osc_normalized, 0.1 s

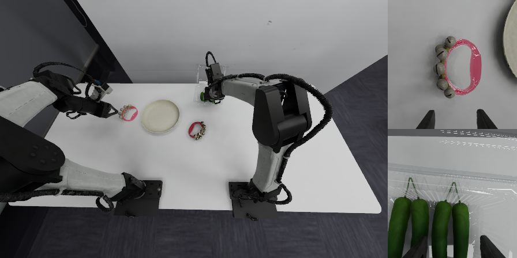R 506 -100 40, 52 -3 -86, 0 -100 3, 54. L 351 419 112, 39 -14 -91, -34 -94 0, 41. Camera 60 2 568, 39 2 -92, 2 -100 -1

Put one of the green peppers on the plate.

[0.004, 0.000, -0.013, 0.004, 0.033, -0.001, -0.14, 0.000, 0.000, 0.000, 0.000, 0.000, 0.000, 0.15]
